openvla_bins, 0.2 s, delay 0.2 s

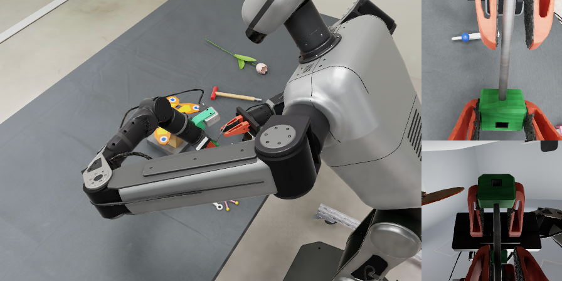R 43 -28 1160, -87 40 -28, 48 55 -69, 17. L 0 14 1169, 60 37 71, 48 55 -68, 28. Camera 983, 0 -67 -74

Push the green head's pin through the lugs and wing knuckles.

132 126 130 128 128 128 44 128 128 128 128 128 128 0
